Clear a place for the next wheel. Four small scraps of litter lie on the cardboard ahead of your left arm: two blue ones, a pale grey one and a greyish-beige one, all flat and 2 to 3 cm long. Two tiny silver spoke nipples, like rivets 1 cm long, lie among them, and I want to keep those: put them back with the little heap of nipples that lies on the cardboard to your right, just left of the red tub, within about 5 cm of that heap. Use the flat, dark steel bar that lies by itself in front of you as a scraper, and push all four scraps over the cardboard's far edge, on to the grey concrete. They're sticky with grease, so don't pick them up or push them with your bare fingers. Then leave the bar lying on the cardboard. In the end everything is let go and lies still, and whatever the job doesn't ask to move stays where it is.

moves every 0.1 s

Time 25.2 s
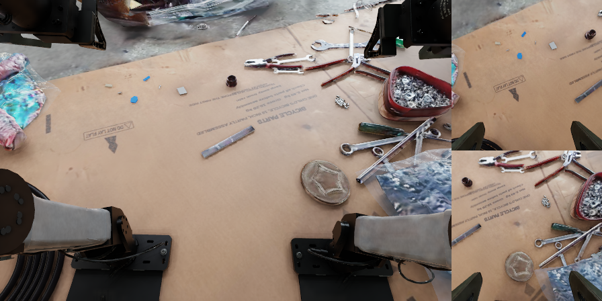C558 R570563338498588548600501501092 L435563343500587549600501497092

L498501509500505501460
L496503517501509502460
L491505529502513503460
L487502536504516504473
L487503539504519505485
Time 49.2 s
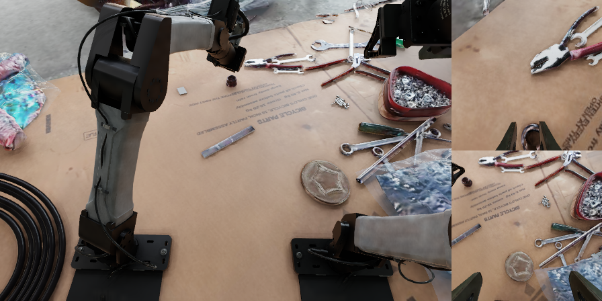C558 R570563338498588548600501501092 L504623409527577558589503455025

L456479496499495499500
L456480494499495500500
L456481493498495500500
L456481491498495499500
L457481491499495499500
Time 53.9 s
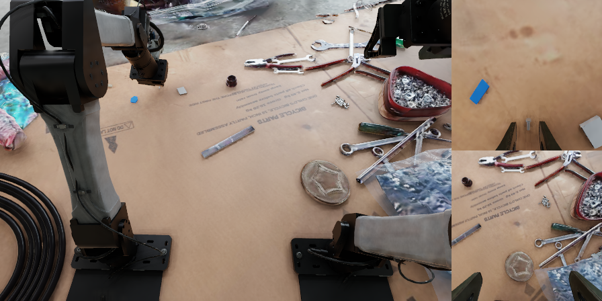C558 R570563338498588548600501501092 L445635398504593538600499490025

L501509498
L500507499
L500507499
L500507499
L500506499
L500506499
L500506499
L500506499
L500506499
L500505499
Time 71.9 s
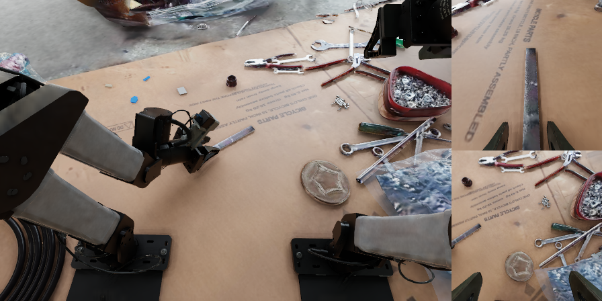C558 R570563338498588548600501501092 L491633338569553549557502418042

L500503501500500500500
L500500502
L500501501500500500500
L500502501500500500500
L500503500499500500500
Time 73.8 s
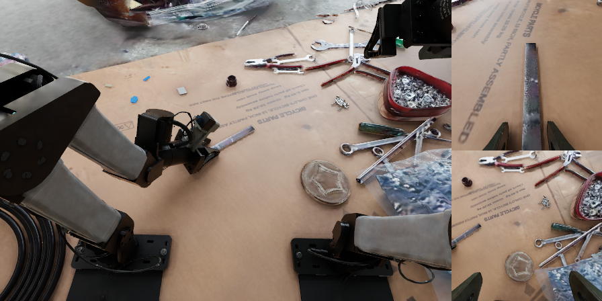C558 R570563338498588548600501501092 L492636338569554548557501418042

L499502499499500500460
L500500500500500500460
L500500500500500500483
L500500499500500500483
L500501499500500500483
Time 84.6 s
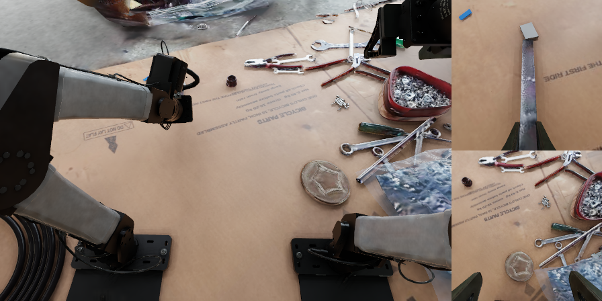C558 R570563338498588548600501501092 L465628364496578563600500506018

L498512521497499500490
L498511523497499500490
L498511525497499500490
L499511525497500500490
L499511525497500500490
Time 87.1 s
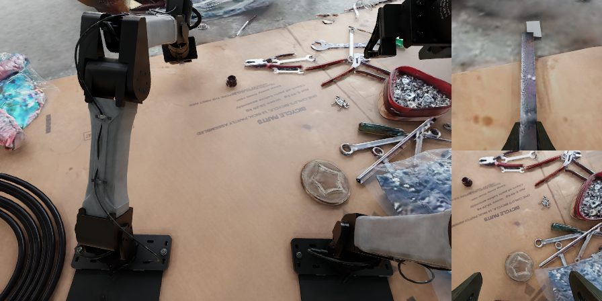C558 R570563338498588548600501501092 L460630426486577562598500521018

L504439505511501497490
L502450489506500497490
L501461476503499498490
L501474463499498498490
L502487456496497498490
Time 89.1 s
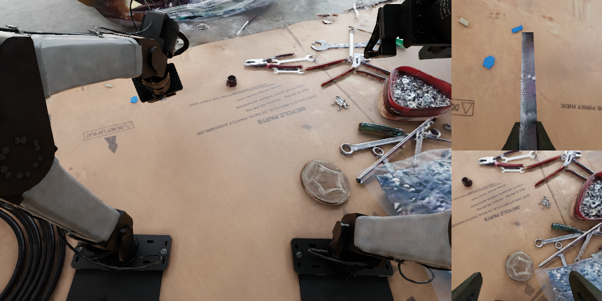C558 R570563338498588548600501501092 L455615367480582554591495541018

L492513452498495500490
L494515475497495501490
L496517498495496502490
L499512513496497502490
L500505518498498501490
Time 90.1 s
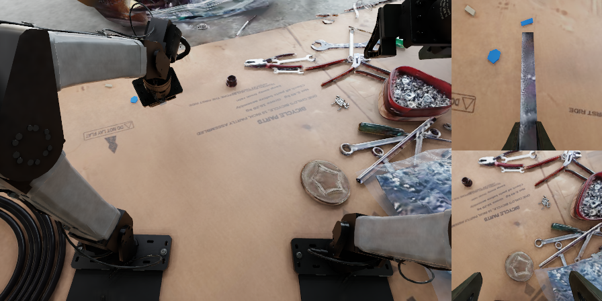C558 R570563338498588548600501501092 L453619369475583550588497548018

L495507507498498501490
L496508505498498501490
L496508504497499501490
L497505502
L498503501
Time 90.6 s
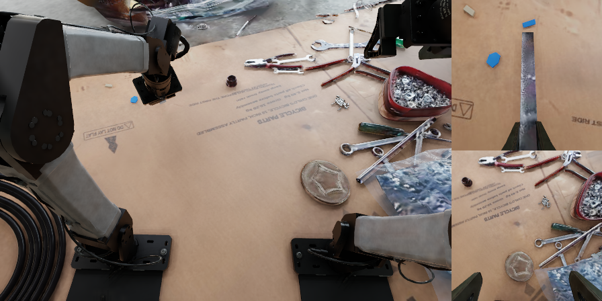C558 R570563338498588548600501501092 L452620371474584547587498550018

L499502499
L499503499
L499504498
L499504498
L499504498
L499504498
L499504498
L499503498
L499502498
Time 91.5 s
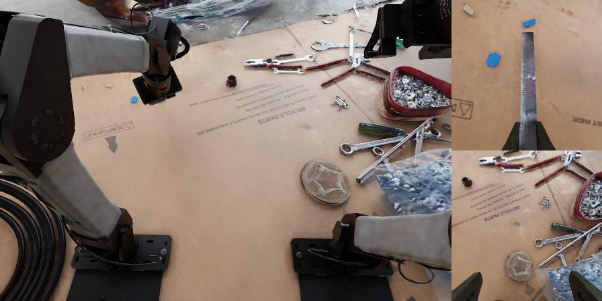C558 R570563338498588548600501501092 L452621371474584547587499550018

L499502499
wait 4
L500510502
L500519505499499501490
L500527507
L499530505
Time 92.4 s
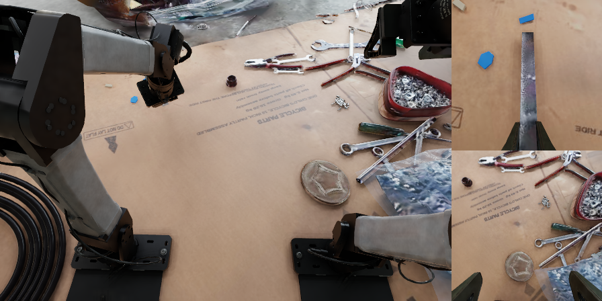C558 R570563338498588548600501501092 L452625373474585546587499550018

L496522509499498501490
L492517510498497502490
L490514513497497501490
L490512515497497500490
L488511517497496499490
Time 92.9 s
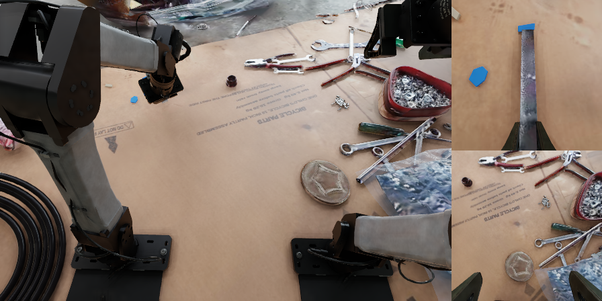C558 R570563338498588548600501501092 L449629382470583547584500554018

L488510519497496499490
L487510521497497499490
L486510522497497499490
L486509522497497499490
L487509522497497499490
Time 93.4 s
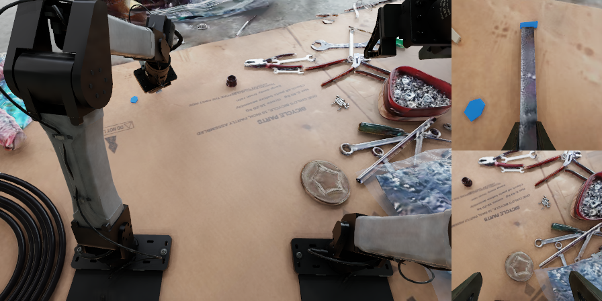C558 R570563338498588548600501501092 L442630392466583544580501560018

L487509523498498498490
L487509524498498498490
L487509523498498498490
L488509524498498499490
L488509524498497499490
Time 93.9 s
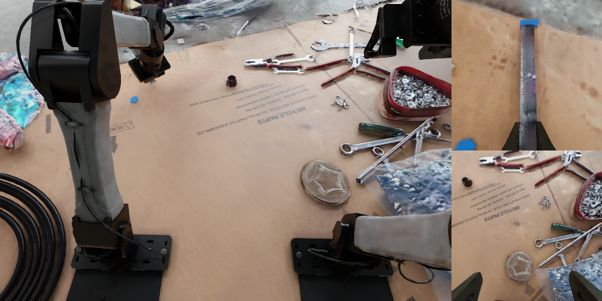C558 R570563338498588548600501501092 L435631404464584542576501565018

L488510524498497499490
L487509524498497499490
L487509524498497498490
L489489519503498498490
L492469515507498498490
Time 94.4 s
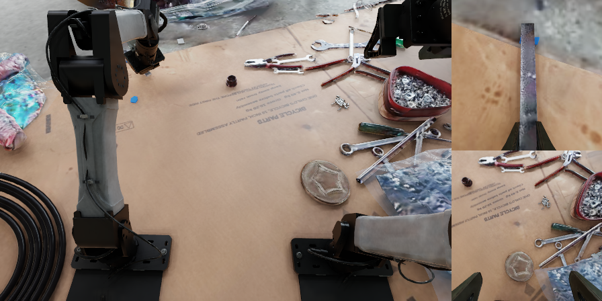C558 R570563338498588548600501501092 L429632413462584539573501568018

L494448508510499498490
L496433506514500498490
L497443490510503497490
L498455475505506497490
L496463467503508498490
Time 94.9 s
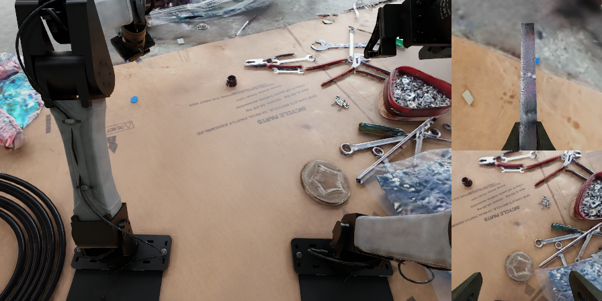C558 R570563338498588548600501501092 L426618410464581546573494568018

L494467466503509498490
L497465465504511498490
L501461464506512499490
L506464462505513500490
L509471460504513500490
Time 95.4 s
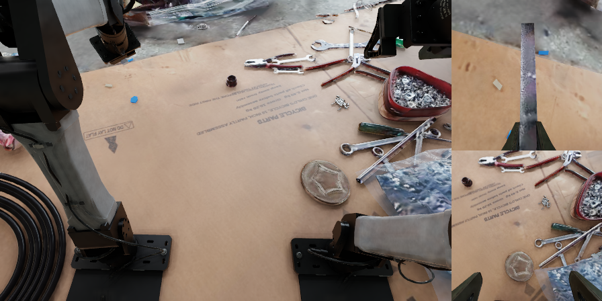C558 R570563338498588548600501501092 L423607396469580552580492560018

L509480458502513500490
L509485456501513501490
L509489456502513501490
L510490456502513501490
L511493456502512501490
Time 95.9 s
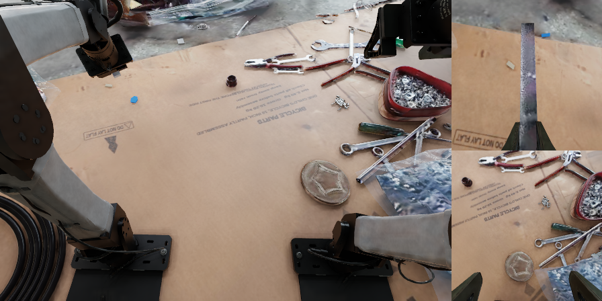C558 R570563338498588548600501501092 L425604378474579555586493550018

L511496456502512501490
L512500456503513500490
L512504456503513500490
L513508458502513501490
L514511459502513501490
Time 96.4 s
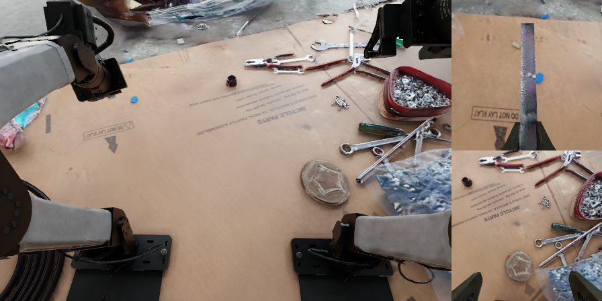C558 R570563338498588548600501501092 L427605360479578559592495540018

L514514460502513501490
L514516460502513501490
L515519462503513501490
L516522464503513501490
L516525465502513501490
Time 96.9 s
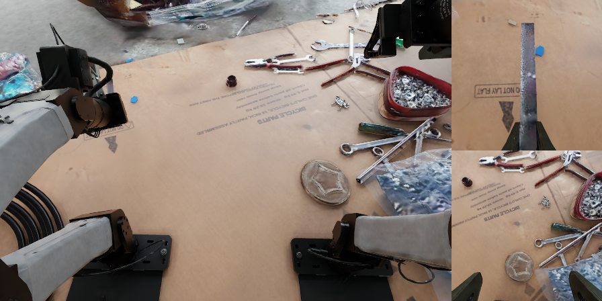C558 R570563338498588548600501501092 L430612344483576563596497529018

L516528466502513501490
L515531471500513501490
L515534476498512500490
L512525485498510499490
L508517501497507498490
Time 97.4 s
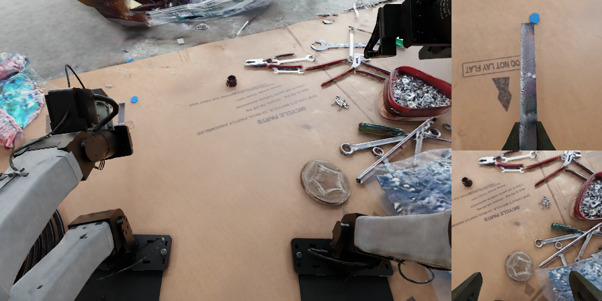C558 R570563338498588548600501501092 L433622334488577563598500519018

L505509515496506498490
L505507515496505497490
L504498517499504498490
L503489521504504498490
L503488522504503498490
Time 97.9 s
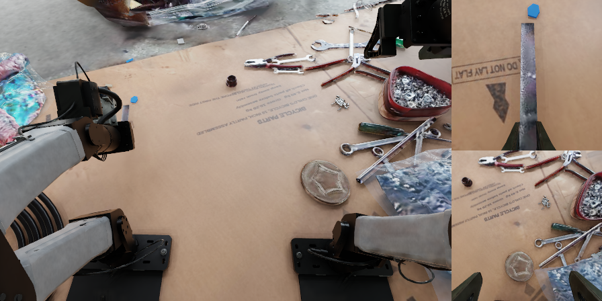C558 R570563338498588548600501501092 L432626339489582557598500518018

L504491517503503498490
L505494510502503499490
L507495504501503499490
L508497500499502499490
L508498498498502499490
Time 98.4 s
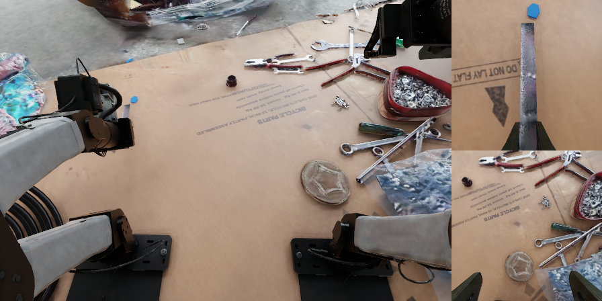C558 R570563338498588548600501501092 L432626339490584554598500518018

L508498499499502499490
L507496502
L507495504
L506495504
L506495504
L506495504
L506495504
L506495504
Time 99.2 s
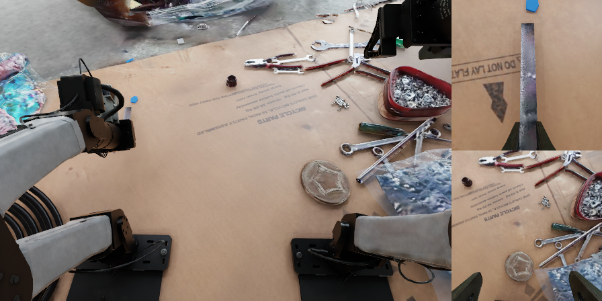C558 R570563338498588548600501501092 L433627338490585552599501517018

L505495504
L504496503
L503497502
L502498501
L502498501
L501498501
L501498501
L501498501
L501498501
L501498501
L501498501
L501498501
L501498501
L501505506495500499490
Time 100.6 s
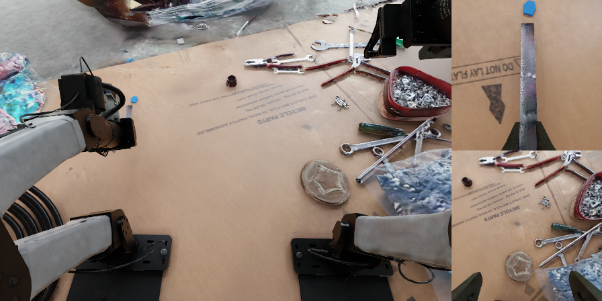C558 R570563338498588548600501501092 L433626339491584553599500517018

L501512511490501498490
L500518516487501498490
L500521515486501498490
L500515517491501498490
L499511517494500499490
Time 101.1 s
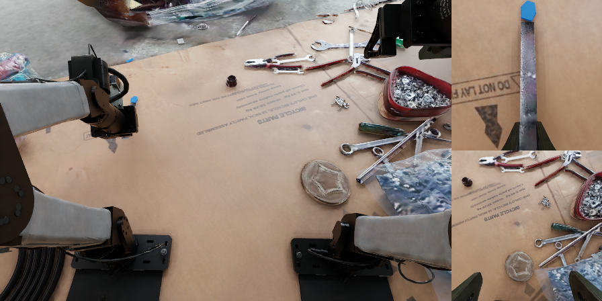C558 R570563338498588548600501501092 L432629348493590543599500516018

L500512514495500499490
L499513515496500499490
L499513518495500499490
L498512521495500499490
L498511524494500499490
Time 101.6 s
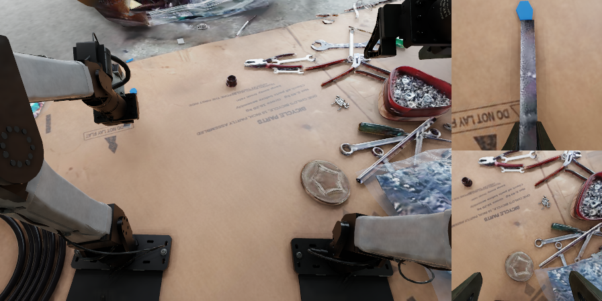C558 R570563338498588548600501501092 L431629359493590542599500516018

L498511523494500499490
L498511524494500499490
L498512523494500499490
L498512524494500499490
L498513523494500499490
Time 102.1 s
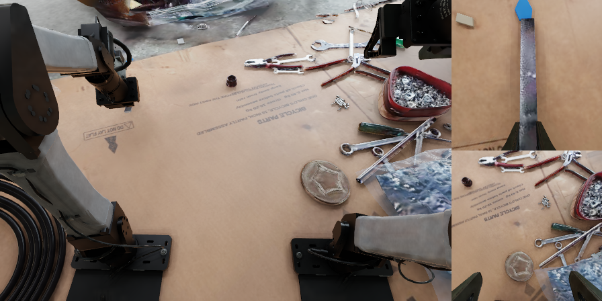C558 R570563338498588548600501501092 L429629372493592539599500516018

L498513524494500499490
L498513524494500499490
L498514524494500499490
L498514524494500499490
L498514524494500499490
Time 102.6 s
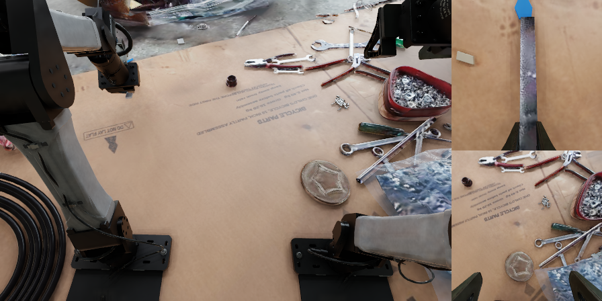C558 R570563338498588548600501501092 L426628385494593536599500516018

L498515524494500499490
L498516525494500499490
L498516525494500499490
L498516525494500499490
L498517524494500499490
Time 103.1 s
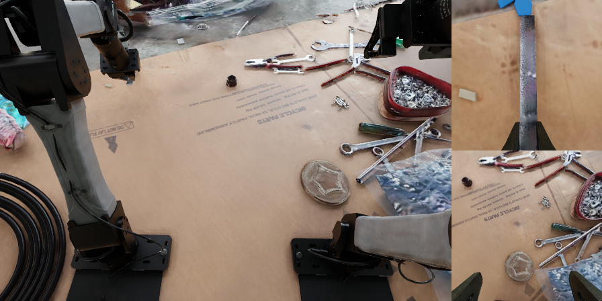C558 R570563338498588548600501501092 L424628398494594533599500516018

L498517525494500499490
L498518525494500499490
L498517526495500499490
L498515526495500499490
L498494519500500500490
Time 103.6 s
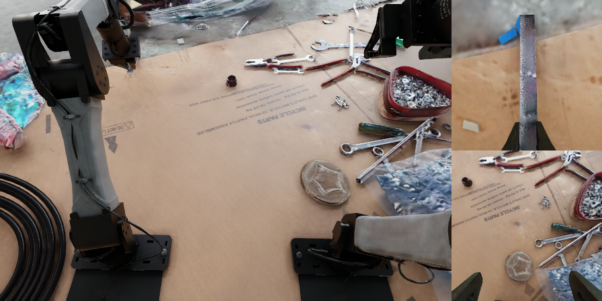C558 R570563338498588548600501501092 L422627410495595530599500516018

L498474512506500501490
L497462500508499501490
L494455493509498502490
L486456486510497502490
L480466481509495502490
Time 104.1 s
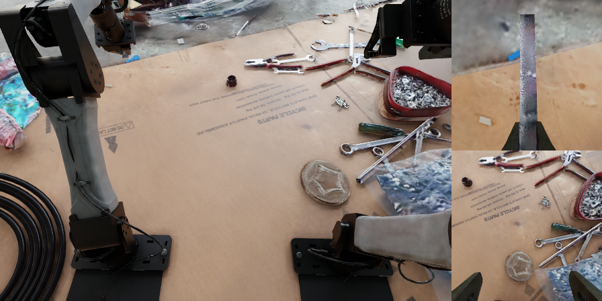C558 R570563338498588548600501501092 L422615411493591540599500516018

L476483468504494501490
L476495458501493500490
L482499453499494500490
L487497452500495500490
L491497452502495500490
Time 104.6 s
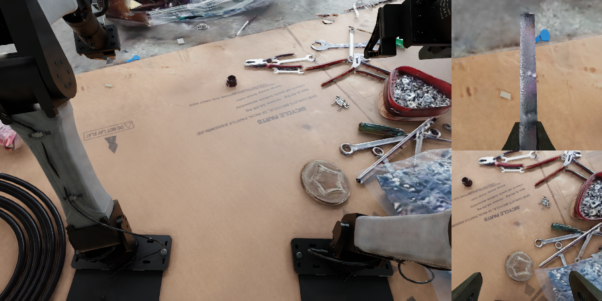C558 R570563338498588548600501501092 L415609396489589545597500523018

L492500451502495501490
L494505450501495500490
L495509451500496500490
L495512451500495500490
L496514451500495500490
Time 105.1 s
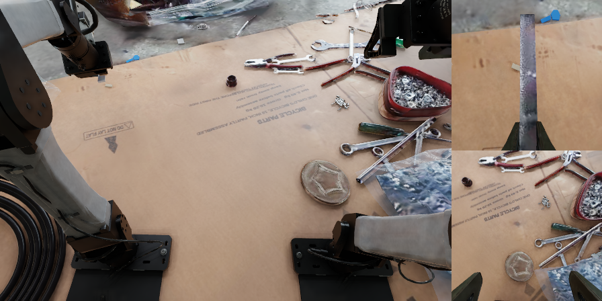C558 R570563338498588548600501501092 L414609379486586549596500527018

L498516451500496500490
L499518452500496500490
L500521452499496500490
L501523453499496500490
L502525453499496500490
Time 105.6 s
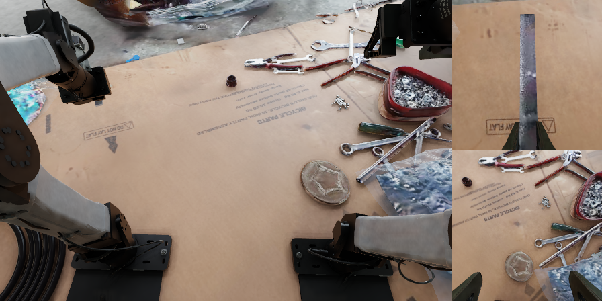C558 R570563338498588548600501501092 L415614362483585551595500531018

L502526454499496500490
L500533465495496498490
L498540477491497497490
L494529497493498498490
L491521507494498498490
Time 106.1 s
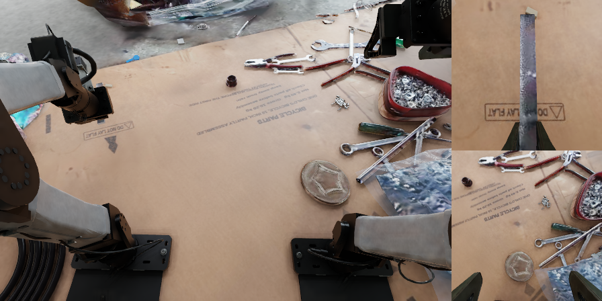C558 R570563338498588548600501501092 L416622355483586548594500533018

L490511511497498499490
L488503517
L489505516
L491509511
L497511501496499499490
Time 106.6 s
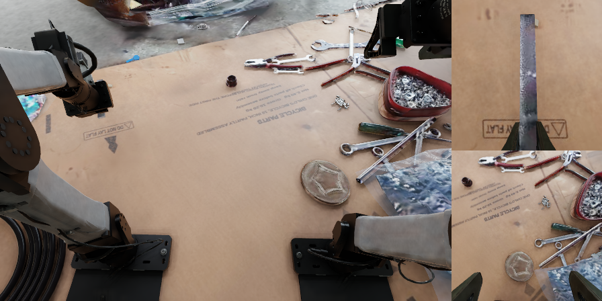C558 R570563338498588548600501501092 L413622361483586547594500533018

L501511495495500498490
L503510494494500498490
L505511494494501498490
L506511494494501498490
L506512494495501498490
